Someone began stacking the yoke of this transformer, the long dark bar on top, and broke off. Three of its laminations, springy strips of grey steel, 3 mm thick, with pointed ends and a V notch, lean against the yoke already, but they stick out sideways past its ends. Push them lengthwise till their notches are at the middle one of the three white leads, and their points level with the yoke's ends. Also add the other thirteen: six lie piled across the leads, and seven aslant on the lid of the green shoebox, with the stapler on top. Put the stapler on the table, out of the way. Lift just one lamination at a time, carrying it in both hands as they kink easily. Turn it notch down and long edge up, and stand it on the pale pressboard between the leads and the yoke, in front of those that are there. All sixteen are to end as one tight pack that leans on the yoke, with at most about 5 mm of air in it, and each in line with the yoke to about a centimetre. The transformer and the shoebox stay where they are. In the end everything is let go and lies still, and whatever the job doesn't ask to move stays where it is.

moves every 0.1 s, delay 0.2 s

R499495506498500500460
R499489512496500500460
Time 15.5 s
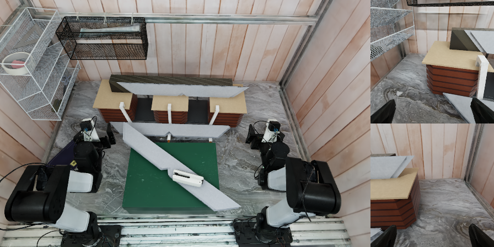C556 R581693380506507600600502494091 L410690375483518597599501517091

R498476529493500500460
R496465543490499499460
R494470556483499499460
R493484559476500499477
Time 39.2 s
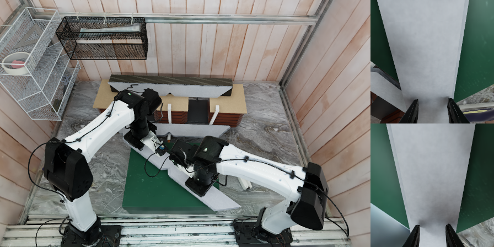C556 R515692313498600504561498579034 L463691351493600501437496422034

R501504501 L504503503
R501504501 L504503503
R501503501 L504502503
R501503501 L504502503
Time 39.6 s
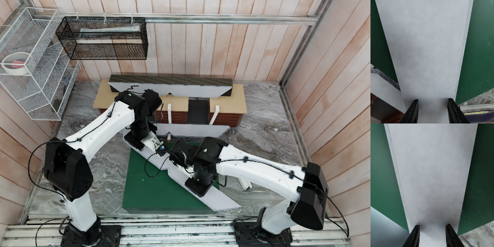C556 R515693313498600504561498579034 L463692351493600501437496422034

R501502501 L504502503
R502502501 L504502503
R502501501 L503502502
R501501501 L503502502
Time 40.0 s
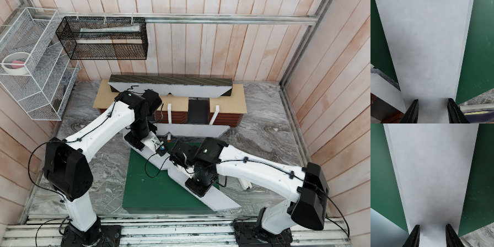C556 R515693313496600505561498579034 L463692351493600501437496422034

L503502502
L503501501
L503501501
L502501501
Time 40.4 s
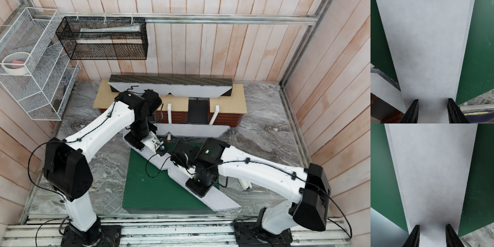C556 R515693313496600505561498579034 L463692351493600501438497422034

L502501501
L502501501
L502501501
L502501501
L502501501
L502501501
L502501501
R501502500 L502502501
R500503500 L502503501
R500503500 L502503501
R500503500 L502503501
R501503500 L502503501
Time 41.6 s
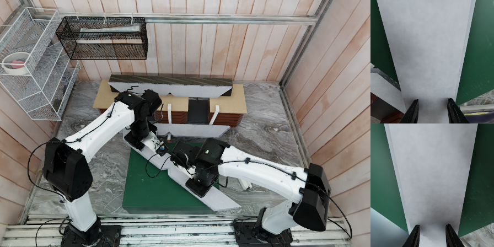C556 R515694313496600505561498579034 L463692351493600502438497422034

R501503500 L502503501
R501503499 L502503501
R501503499 L502503501
R501503499 L502503501
R501503500 L502503501
R501503500 L502503501
R501503500 L502503501
R501503499 L502503501
R501503499 L502503501
R501503500 L502503501
R501498500 L502498501
R501493500 L502493501
R501492500 L502492501
R500491500 L502491501
R500491500 L499491501
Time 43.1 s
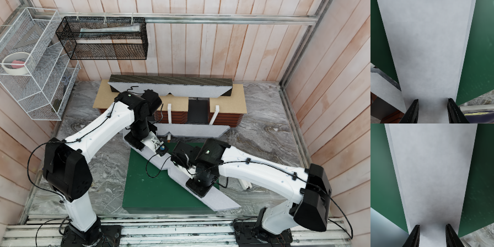C556 R515694313495600506561498579034 L464692352494600502438498422034

R500491500 L497492501
R500491500 L496492501
R500491500 L496492500
R499492501 L495492500
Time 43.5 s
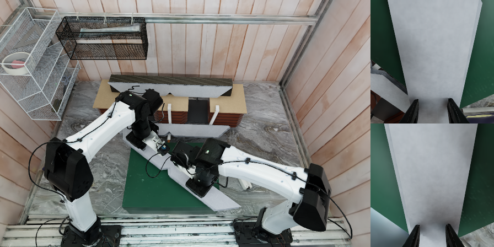C556 R515693312496600505561498579034 L465692352495600502437499422034

R499495501 L495493499
R500498501 L494496498
R500499500 L494498498
L495500499
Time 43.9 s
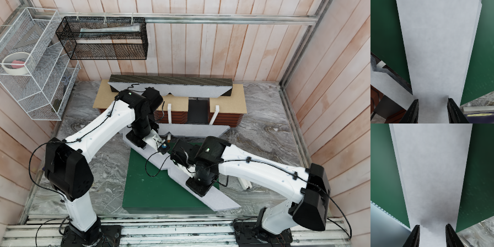C556 R515691313496600505561498579034 L465690352496600503437500422034

L497501500
L498501501
hold
hold
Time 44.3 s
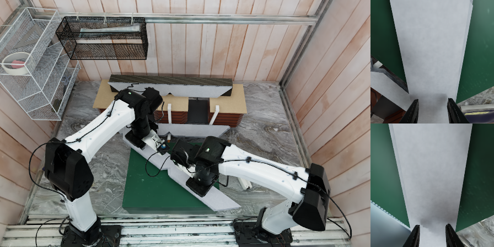C556 R515691312497600505561498579034 L464690352494600502437498422034

hold
hold
R499501501500500500539 L500502500500501500539
R499502501500500500539 L501503500500501500539
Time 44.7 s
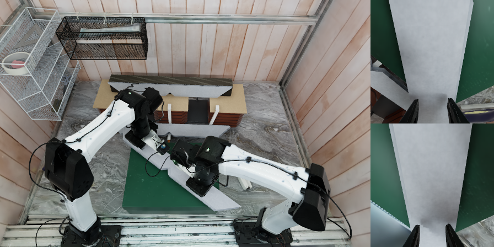C556 R515691312497600505561498579034 L464690352494600502437498422034

R499503501500500500521 L501504500500501500521
R499504501 L500505500
R499505501 L500506500
R499507501 L500507500
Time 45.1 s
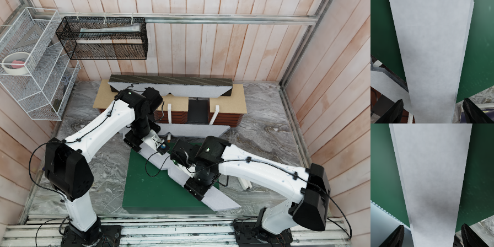C556 R515691312496600505561498579073 L464690352494600502437498422071

R499507500 L500506500
R500508500 L500506500
R501509500 L500506499
R502509499 L500506499
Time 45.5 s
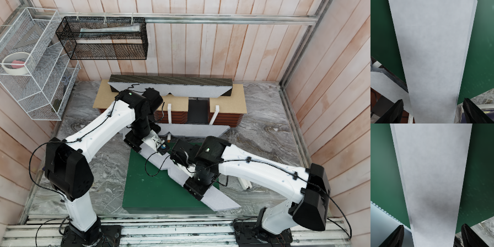C556 R515691313495600506561498579073 L464691352494600502437498422072

R502509499 L499505499
R503508499 L499504500
R503508499 L499504499
R503509499 L500505499
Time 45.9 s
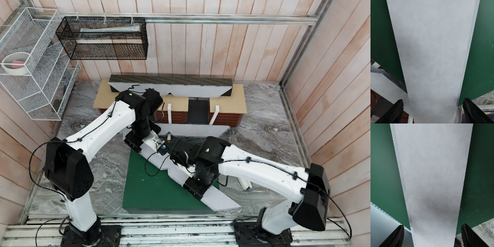C556 R515692313495600506561498579073 L464692352494600502437498422072

R502507499 L500504499
R500504500
R499502500
R500502500 L500501500
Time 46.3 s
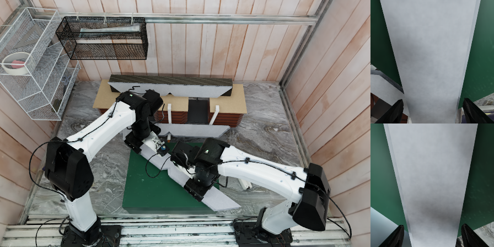C556 R515693313496600505561498579073 L464693352494600502437498422072

R501502500
hold
hold
hold
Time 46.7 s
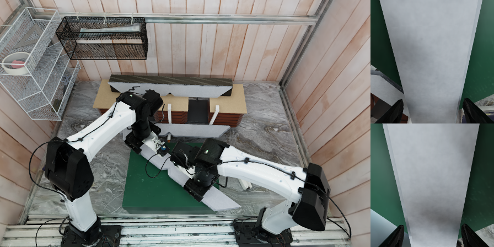C556 R515694313496600505561498579073 L464693352494600502437498422072

hold
hold
L500499500500502500500
hold
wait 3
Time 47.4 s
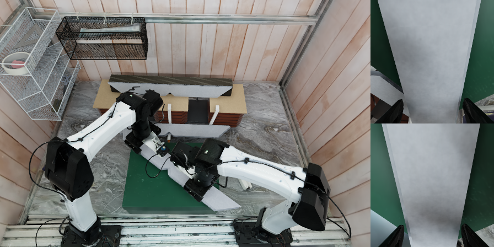C556 R515694313496600505561498579073 L464693352494600502436498423072

L500499500500499500500
L500499500500498500500
hold
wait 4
L500499500500501500500
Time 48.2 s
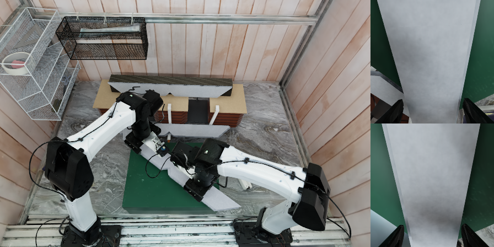C556 R515694313496600505561498579073 L464693352494600502436498423072

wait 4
L500499500501500500500
L500498500501499500500
L500499501
hold
hold
hold
R500500499500500500477 L500499500500499500478
R500500499500500500477 L500499500500499500478
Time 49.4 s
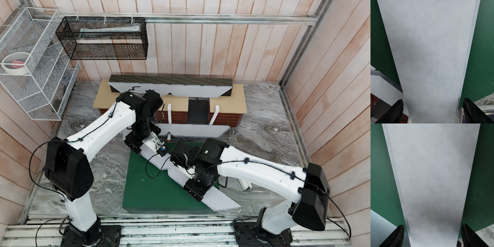C556 R515694313496600505561498579068 L464693352493600502437497423067

R500500500500500500488 L500499500500499500487
R500500500500501500492 L500499500500499500491
R500500500500500500492 L500499500500499500491
R500500500500500500492 L501499500500499500491
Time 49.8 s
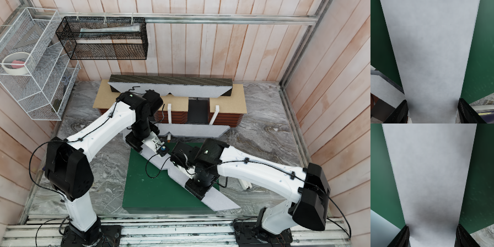C556 R515694313496600505561498579059 L464693352493600502437497423059

hold
hold
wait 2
R500500500500500500514 L500501501500499500514
R500500500500500500508 L500501501500499500507
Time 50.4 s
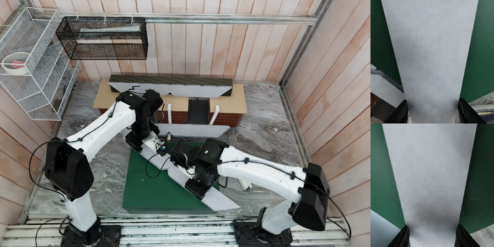C556 R515694313496600505561498579059 L464692352493600502437497423059

hold
hold
hold
hold
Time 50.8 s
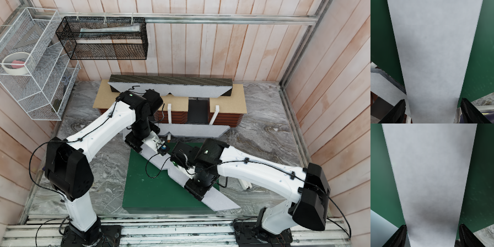C556 R515694313497600505561498579067 L464692352493600502439497421066

hold
L500500500
R500499500
hold
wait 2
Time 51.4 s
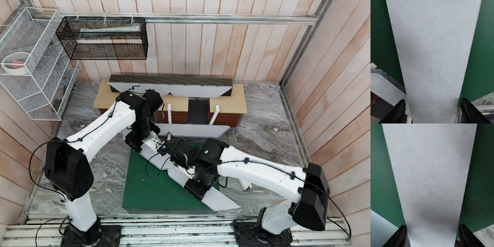C556 R515694313497600505561498579067 L464692352493600502438497422066

hold
R500499500500502500500 L500500500500501500500
L500501500500502500500
hold
hold
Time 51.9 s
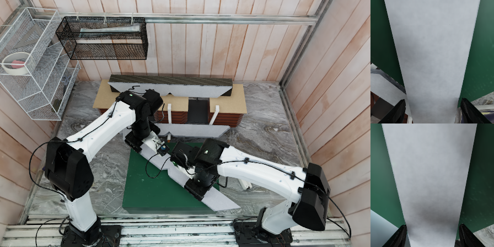C556 R515694313497600505561498579067 L464692352493600502437497423066

hold
hold
hold
R500499500500499500500 L500501500500498500500
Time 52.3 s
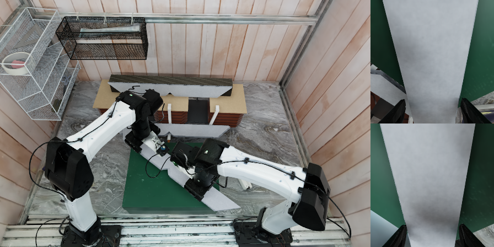C556 R515694313497600505562498578067 L464692352493600502436498423066

hold
hold
hold
hold
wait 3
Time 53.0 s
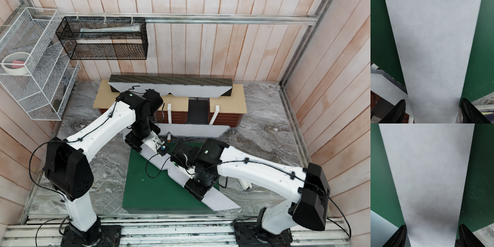C556 R515694312497600505562498578067 L464692352494600503437498423066

hold
hold
L499501499
hold
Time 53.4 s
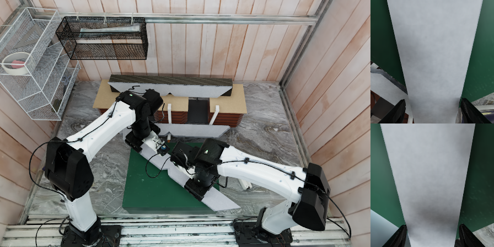C556 R515694313497600505562498579067 L464692352494600503437498422066

hold
hold
hold
hold
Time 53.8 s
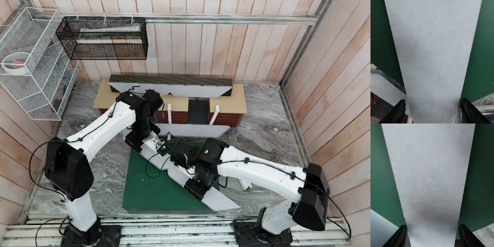C556 R515694313497600505562498579067 L464693352493600502437498422066

R500500500500500500483 L500500500500500500484
R500500500500500500483 L500500500500500500484
R499500500500500500491 L500500500500500500490
R499500500500500500492 L500500500500500500491
R500500500500500500492 L500500500500500500491
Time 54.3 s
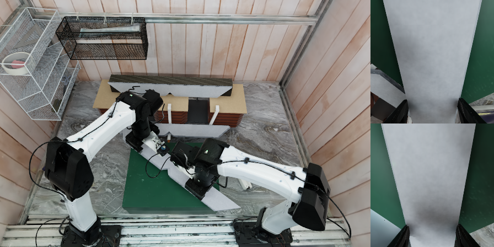C556 R515694313497600505562498579059 L464693352493600502437498422059

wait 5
R500498500 L500498499
R501496500 L499496499
R506488507505498494490 L500488504504499496490
R510481514509496489490 L501481510509498492490
R514473528518494483490 L502470520518496486490
R516469539526491478490 L501460527525493481490
R513470548530488478490 L498458532529491478490
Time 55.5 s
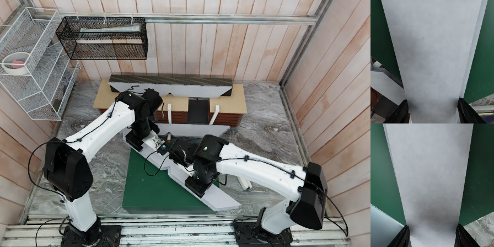C556 R516687317504599513559487579059 L464689355499599511439508421059

R511472555531486478490 L498459536530490478490
R507477564531484481490 L498466541531488479490
R503480571532482483490 L498469546532487480490
R500482577533481484490 L497471549533486481490
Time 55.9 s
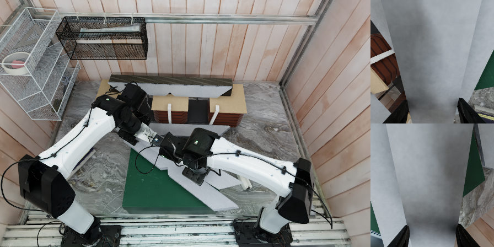C556 R516680332516590540544457579059 L460681364512592538454539420059

R497482581534482485490 L496468551535485482490
R496482582535483486490 L495465550536485484490
R493480583537484488490 L494462549538485486490
R491474584539484491490 L493460548539485488490
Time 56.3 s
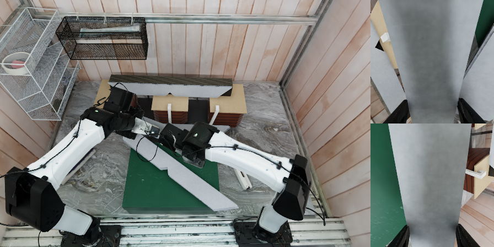C556 R517677351518577562526436572059 L456680374515579559472561426059

R488465582541483493490 L492457547540485489490
R489455579543482495490 L492454545541484490490
R489447577545482497490 L492451543542484491490
R490447572544482498490 L493454541541484493490
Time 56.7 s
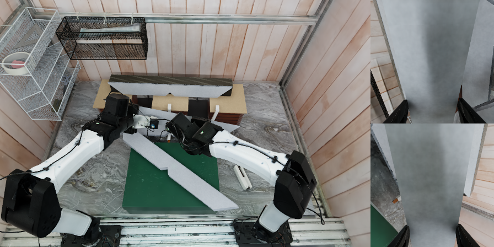C556 R516677377511551585508414550059 L452677387507555583490584446059

R492449569543482499490 L494457540540485495490
R498473554530488499490 L499476529528490498490
R503497540517493500490 L501493518516494503490
R502497522511496501490 L500494509509497504490
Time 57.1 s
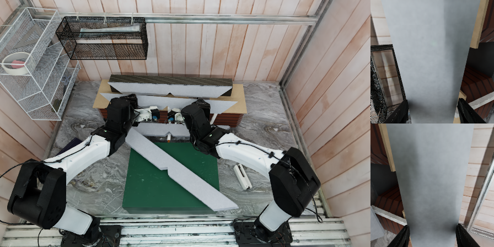C556 R516672395501527596499404527059 L451675397499531595500595469059

R500492509508498502490 L498491505507498504490
R498488503507498501490 L497488503506499504490
R499490502506499501490 L498490502505499504490
R500492501505499501490 L498491502504500504490
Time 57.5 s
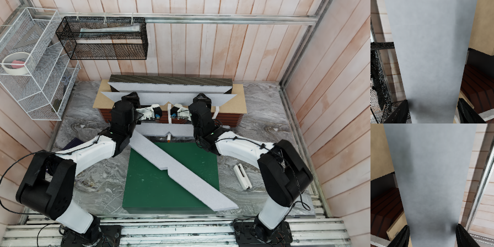C556 R516673399499524597498403524059 L451675399497528596500596472059

R500492501505499501490 L499492501504500504490
R500493501504500501490 L499494501503500504490
R500494501503500500490 L500496501502500503490
R501496501 L500498500
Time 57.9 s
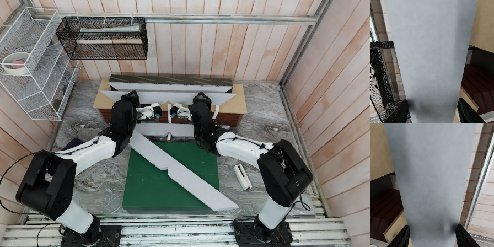C556 R516672399498521598499402521059 L451673399496526597499597474059

R501498500
hold
L500502499
L500502499
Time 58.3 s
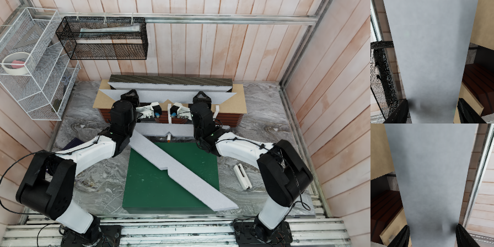C556 R516671399497519598500402519059 L451672399496524597499597476059

L500502499
L500502499
L500502499
L500502499
L500502499
R501498508502499500490 L501500508501501501490
R500496517505499500490 L503498516504501501490
R501498534508498501490 L506499534507501501490
R500499548510497500490 L507501548509501500490
R499506549509497500490 L506510549507501499490
R496511541507497499490 L501515542506501499490
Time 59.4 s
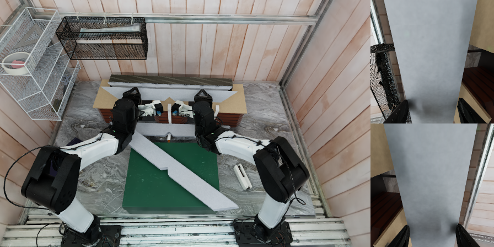C556 R518674407499516599501401516059 L453673406496520598497598480059

R495512527505497499490 L499517529504500499490
R495512519503498499490 L498517521
R496509513503498498490 L498514514502500498490
R496507512503498498490 L498512512
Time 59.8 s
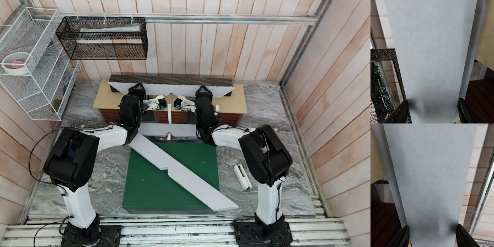C556 R519681416499514599502401514059 L454681416496518598496598482059

R496505510502498498490 L497509511501501499490
R496504510502498498490 L497508511
R496501509502499498490 L497506510
R497501508501499497490 L497506509
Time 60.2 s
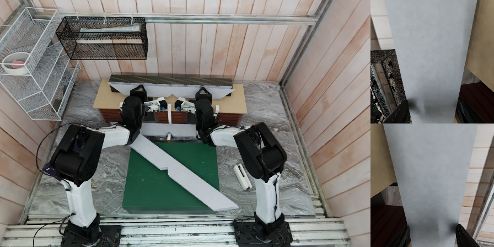C556 R519685418498514599502401514059 L454684418496518598496598482059

R497500506501499497490 L497505507
R497500505501499497490 L497505506
R497499505501499497490 L498504506
R497500505 L497505506
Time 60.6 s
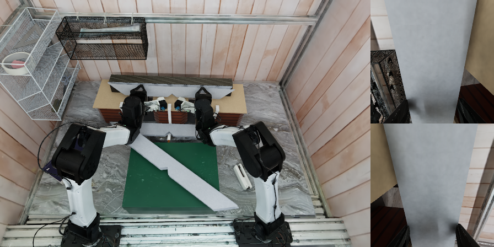C556 R519686419498513599502401513059 L454685419496518598496598482059

R497499505 L498504506
R497500505 L498505506
R498499504 L498504505
R499499502 L499503502
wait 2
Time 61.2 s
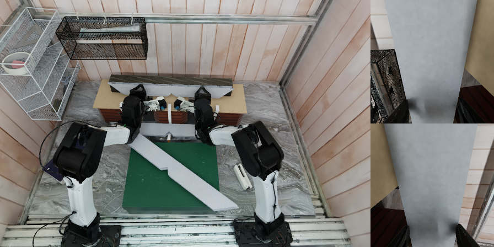C556 R518686420498513599501401513059 L453686420497517598497599483059

hold
hold
hold
hold
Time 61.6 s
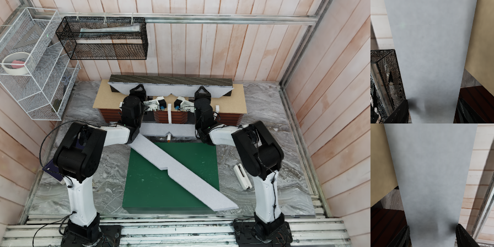C556 R518685420498512599500401512059 L453685420497517599498599483059

R500500500500499499533 L500501500499499500532
R500501500500500499533 L500501500499499500532
R499501500500500504521 L500498500500499497522
R499501499500501509500 L501487501504499491500
R499501499500501509500 L501487501504499490500
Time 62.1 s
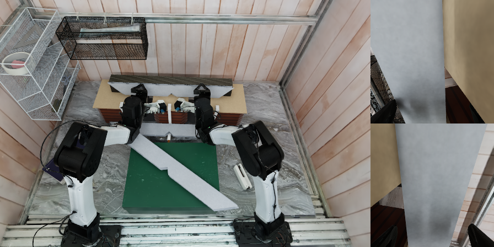C556 R518685420498513599491401512090 L453689420496521598488597479089

R499501499500501509500 L501487501504498490500
R499501499500501508500 L501488501504498491500
R499501497500501507500 L501488499504499492500
R499501494500501506500 L501488496504499494500
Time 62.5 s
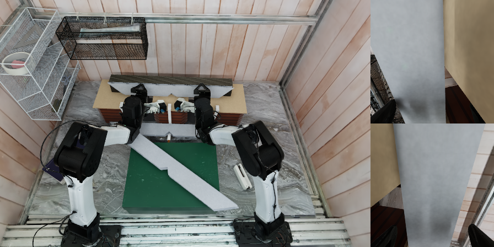C556 R518685420498513599494401512090 L453689420496521598491597479089

R500501489500501504500 L501490491503500496500
R501501485 L500491485502500497500
R501498481498500501500 L499490482500500498500
R499491480498500502500 L499483483500500498500
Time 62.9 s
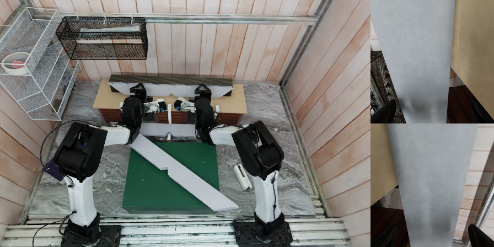C556 R519687419499514599497401513090 L453690418496521598495598479089

R499479470493502503500 L501476478495502499500
R500474460488505503500 L502477470488504499500
R501474446481508503492 L504480463480507501492
R504481437475510502492 L506486459474510502492
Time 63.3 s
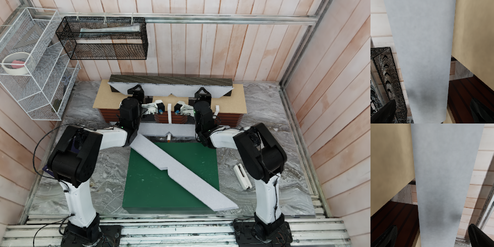C556 R518684413499519598499402519090 L451684414496524597496597476089

R508490433470513502489 L509494457469513503489
R511493432468514501493 L510497457467514504493
R514500427467516501494 L509502453466514505493
R517506421466516500500 L508507448465515506500
